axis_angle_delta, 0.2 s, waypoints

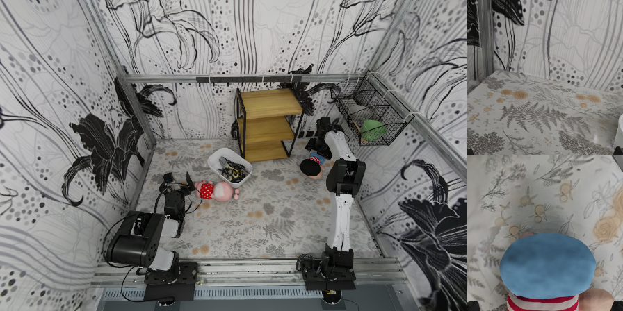R 540 -409 96, 25 -23 -94, -62 -78 3, 89. L 354 316 162, 98 19 -7, 20 -97 13, 89. Camera -128 62 893, 64 -1 -77, -1 -100 -1

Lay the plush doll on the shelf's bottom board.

right position: -0.2 0.1 -1.6; rotation: 0.04 -1.00 -0.06 0.8
